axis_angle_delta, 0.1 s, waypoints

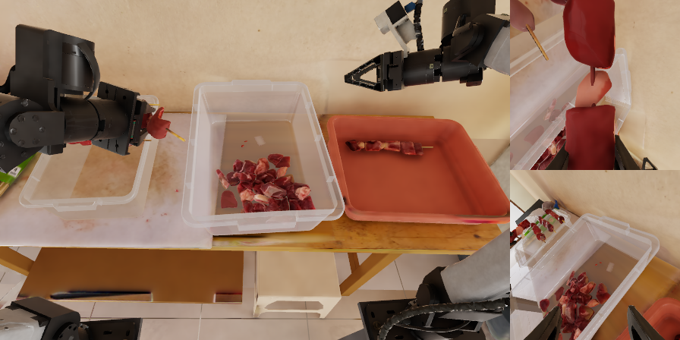R 403 -226 256, 43 79 -44, 66 -61 -44, 60. L 331 178 230, 71 -30 -63, 56 -30 77, 33. Camera -59 11 570, 61 -5 -79, -7 -100 2

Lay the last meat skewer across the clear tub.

right position: -0.6 -5.4 -3.1; rotation: -0.92 -0.14 0.37 17.7; gripper: 6.0
left position: -0.4 4.9 -2.0; rotation: 0.51 0.60 0.62 19.0; gripper: 0.0
